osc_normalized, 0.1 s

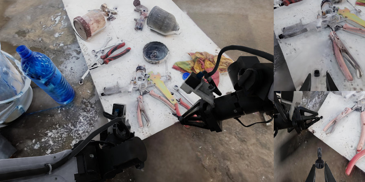R 205 -106 116, -14 76 -64, 79 -30 -53, 14. L 203 84 34, 79 -3 -61, -6 -100 -2, 24. Camera 54 -7 562, 46 10 -88, 11 -99 -5

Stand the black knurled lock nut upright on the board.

[0.000, 0.000, 0.000, 0.000, 0.000, 0.000, 1.00, 0.000, 0.000, 0.000, 0.001, 0.005, -0.006, 0.48]
